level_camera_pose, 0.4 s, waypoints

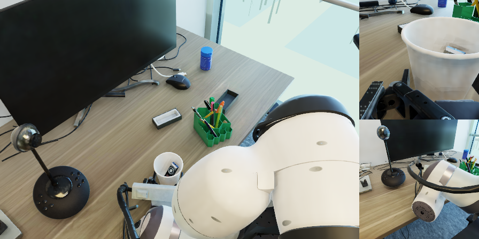R -34 795 466, 8 29 95, 100 -1 -8, 82. Camera 842, 0 75 66, 100 0 0
R491699367508529595600499492082

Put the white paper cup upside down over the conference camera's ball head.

R492699367508529595600499491082
